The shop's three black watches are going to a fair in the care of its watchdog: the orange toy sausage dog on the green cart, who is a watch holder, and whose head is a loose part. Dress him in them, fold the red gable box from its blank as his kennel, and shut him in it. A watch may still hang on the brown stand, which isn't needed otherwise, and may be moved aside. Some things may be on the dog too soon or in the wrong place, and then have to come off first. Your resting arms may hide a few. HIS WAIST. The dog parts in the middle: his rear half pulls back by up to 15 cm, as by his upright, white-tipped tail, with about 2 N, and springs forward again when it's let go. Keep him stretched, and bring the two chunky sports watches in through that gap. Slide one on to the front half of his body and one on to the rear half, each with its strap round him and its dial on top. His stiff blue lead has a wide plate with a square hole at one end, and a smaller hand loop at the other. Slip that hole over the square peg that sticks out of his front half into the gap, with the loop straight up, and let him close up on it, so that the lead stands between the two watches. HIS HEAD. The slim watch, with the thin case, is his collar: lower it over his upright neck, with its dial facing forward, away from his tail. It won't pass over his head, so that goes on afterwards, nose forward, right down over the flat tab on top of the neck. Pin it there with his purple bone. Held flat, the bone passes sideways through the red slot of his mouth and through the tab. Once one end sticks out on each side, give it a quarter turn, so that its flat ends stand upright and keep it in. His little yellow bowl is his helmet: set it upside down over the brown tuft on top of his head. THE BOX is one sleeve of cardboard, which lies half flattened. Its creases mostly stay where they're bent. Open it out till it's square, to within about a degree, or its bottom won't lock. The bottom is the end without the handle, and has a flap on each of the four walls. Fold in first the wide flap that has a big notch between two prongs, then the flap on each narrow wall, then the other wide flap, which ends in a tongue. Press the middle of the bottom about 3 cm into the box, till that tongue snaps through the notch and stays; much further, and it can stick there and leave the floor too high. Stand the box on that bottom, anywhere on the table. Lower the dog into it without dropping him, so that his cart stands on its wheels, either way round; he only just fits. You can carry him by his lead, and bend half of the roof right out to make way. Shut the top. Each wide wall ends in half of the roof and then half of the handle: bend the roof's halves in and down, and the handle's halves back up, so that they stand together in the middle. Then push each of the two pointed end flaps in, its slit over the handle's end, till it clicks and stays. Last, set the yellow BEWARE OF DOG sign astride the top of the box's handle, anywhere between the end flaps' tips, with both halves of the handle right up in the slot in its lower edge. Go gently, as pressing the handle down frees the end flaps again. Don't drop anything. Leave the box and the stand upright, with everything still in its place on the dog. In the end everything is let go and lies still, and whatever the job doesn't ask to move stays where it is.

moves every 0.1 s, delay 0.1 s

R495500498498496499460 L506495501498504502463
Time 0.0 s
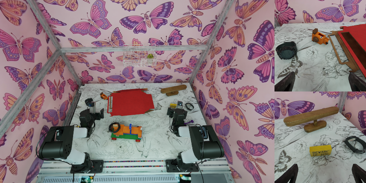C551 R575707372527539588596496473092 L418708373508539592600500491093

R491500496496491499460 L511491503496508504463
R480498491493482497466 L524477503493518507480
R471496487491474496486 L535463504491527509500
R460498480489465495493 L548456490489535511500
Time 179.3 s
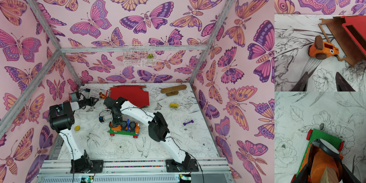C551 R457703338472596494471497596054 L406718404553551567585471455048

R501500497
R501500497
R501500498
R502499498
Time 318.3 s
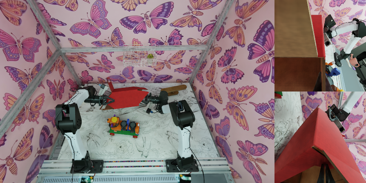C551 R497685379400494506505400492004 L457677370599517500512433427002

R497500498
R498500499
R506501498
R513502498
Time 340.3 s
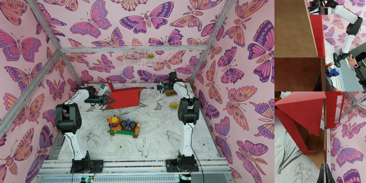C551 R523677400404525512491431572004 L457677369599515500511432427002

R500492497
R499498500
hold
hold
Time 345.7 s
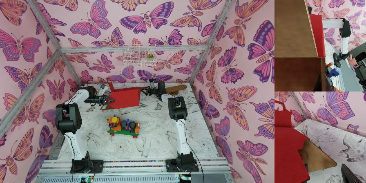C551 R509711426414525545552540576057 L457677369599515500511432427002

R501517505499504499500
R500517505499504499500
R500517505499504499500
R500517505499504499500
R500517505499504499500
R500517505499504499500
R500514504500503499500
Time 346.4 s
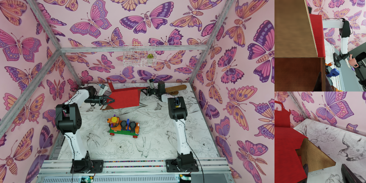C551 R509713427415526546553541574057 L457677369599515500511432427002

R500507504
R500499503
R500495503503501500500
R500495503
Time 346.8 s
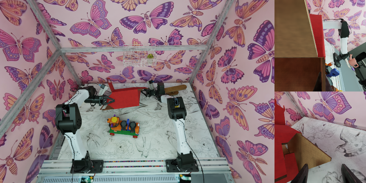C551 R509716427416527547555542573057 L457677369599515500511432427002

R500495502
R500495502
R500495502
R500495502
R500495502
R500495502
R500495501
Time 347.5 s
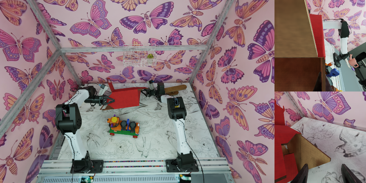C551 R510716427416527548555541573057 L457677369599515500511432427002

R500496501
R500497501
R500498500
R500498500
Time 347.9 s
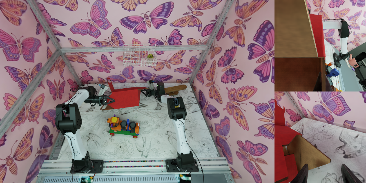C551 R510715427416526548555540573057 L457677369599515500511432427002

R500498500
R494498500499500503500
R489497499497500505500
R484498499496500508500
R481500499495499509500
R482501499495499509500
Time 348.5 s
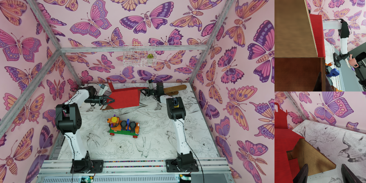C551 R505714427415523548552545572057 L457677369599515500511432427002

R485500499495500509500
R491497499497500506500
R496496499499499504500
R502493495503498504500
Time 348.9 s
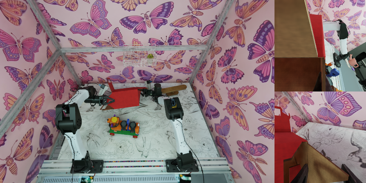C551 R501714427414519547549551570057 L457677369599515500511432427002

R504491490506496504500
R506489484508494505500
R505488478509491505500
R506483478512490505500
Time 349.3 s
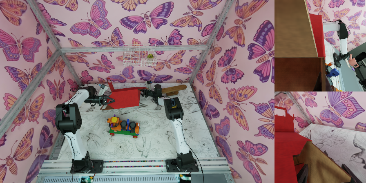C551 R502714424412514545545549574057 L457677369599515500511432427002

R506477479514490505500
R506476482517490503500
R505477483519490502500
R505479484521490501500
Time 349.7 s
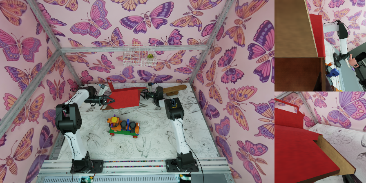C551 R503712419408506538537543582057 L457677369599515500511432427002

R505482483522490500500
R504487483522490499500
R505494484521491499500
R505499486521493498500
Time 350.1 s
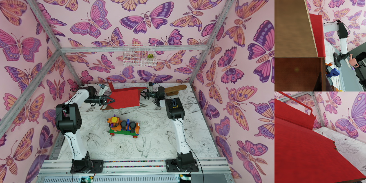C551 R503706416405498530529525592057 L457677369599516500511433427002

R504504489520494497500
R504506491520496496500
R503505492520496496500
R502505493521497496500
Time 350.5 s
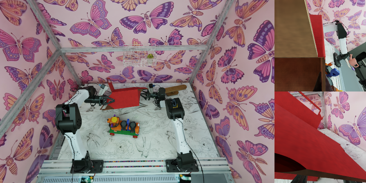C551 R503706414404495526526507596057 L457677369599516500511433427002

R500505493522497496500
R499504493523497496500
R497502492524497496500
R493499491525497495500
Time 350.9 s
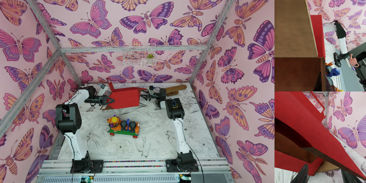C551 R505708413403494525525492597057 L457677369599516500511433427002

R489496489527498495500
R484493486527498495500
R478492483527497495500 L501498500
R471489479525495496500 L502497500
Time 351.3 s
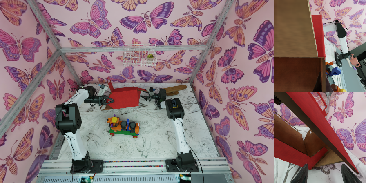C551 R505709413404494526527477593057 L456677370599517501512433427002

R465488477520493496500 L503498499
R464486478514492498500 L504498499
R464485480511491499500 L506499498
R463485481509490499500 L508499497
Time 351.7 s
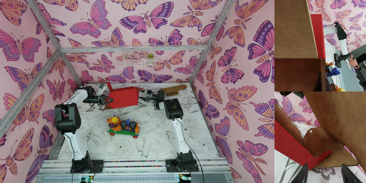C551 R497710408402494520521464591057 L456677370599516501512432428002

R474486488507492500500 L504499499
R486488494505494500500 L503498500
R487493493502495500500 L503498500
R489498492500496499500 L503498500
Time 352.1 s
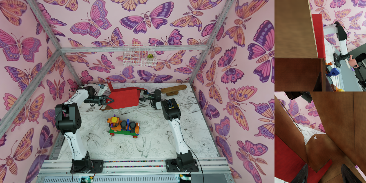C551 R492706407402492516518458589057 L456677370599516501512431429002

R491500492499496499500 L503498500
R498500494499496499500 L503498500
R505500495499496499500 L503498500
R512500496499496499500 L503498500
R516501497499497499500 L503498500
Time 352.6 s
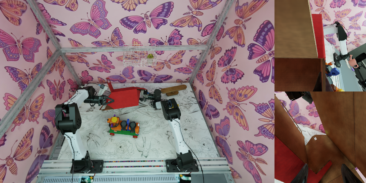C551 R493706407401492514516457589057 L456677370599516501512431429002

R517501498498497499500 L503498500
R518502500 L503498500
R515502501 L501498500
R513502501 L500498501
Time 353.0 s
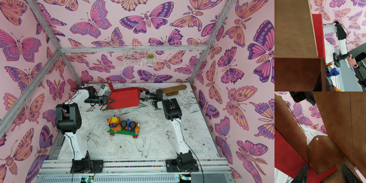C551 R497705406401492511513456589057 L457678369599516500511431428002

R512502501 L499498501
R513503502 L499498501
R514503502 L499498501
R512503502497500500500 L499498501
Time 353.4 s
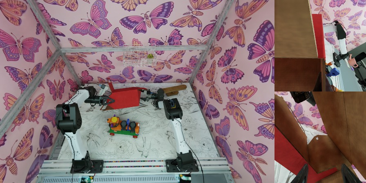C551 R499705406401492511513456589057 L457678369599516500511431428002

R509504502497500500500 L499498501
R506504501497500500500 L499498501
R504506501496500499500 L499498501
R504507501496501499500 L499498501
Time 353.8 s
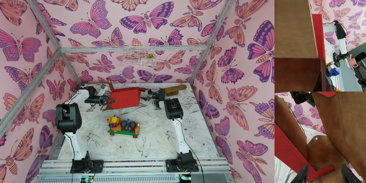C551 R500704406401492510513455588057 L457678369599516500511431428002

R504507502496501499500 L499498501
R505507502496501499500 L499498501
R505507502496501499500 L499498501
R504507502496501499500 L499498501
R504507502496501499500 L499498501
R504507502496501499500 L499498501
R504507502496501499500 L499498501
R504507502496501499500 L499498501
R504507501496501499500 L499498501
R504505501497501499500 L500498500
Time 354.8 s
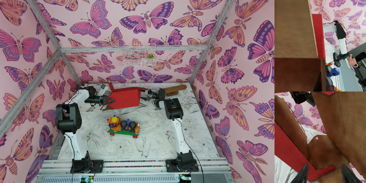C551 R501705407401492511513456589057 L457678369599516500511431428002

R503505500 L500498500
R501503499 L500498500
R501502499 L499498500
R501502499 L499498500
